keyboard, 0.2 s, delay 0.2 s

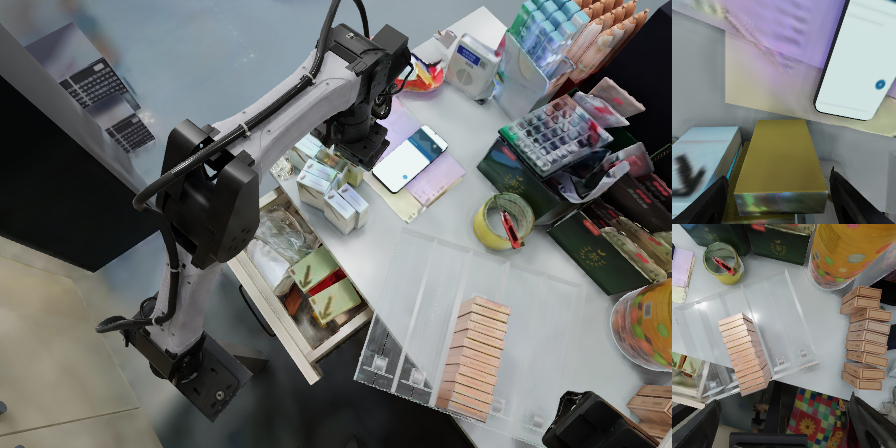R 266 452 -60, 29 88 38, 78 2 -63, 92. L 23 672 354, 1 100 1, 82 0 -58, 72. Camera 1218, 0 95 32, 100 0 0

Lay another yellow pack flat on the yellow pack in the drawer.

-
